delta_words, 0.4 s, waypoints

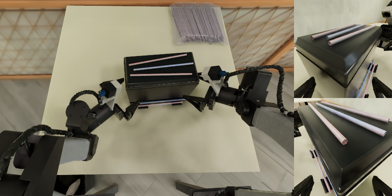R 168 535 267, -83 33 45, 48 1 88, 93. L -41 532 246, 74 6 67, 68 0 -74, 93. Camera 660, 2 92 38, 100 -3 0

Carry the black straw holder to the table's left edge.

R left 1 up 1 away 5 cw 1 tipright 1 L left 3 down 4 away 2 tipnear 1 ccw 2
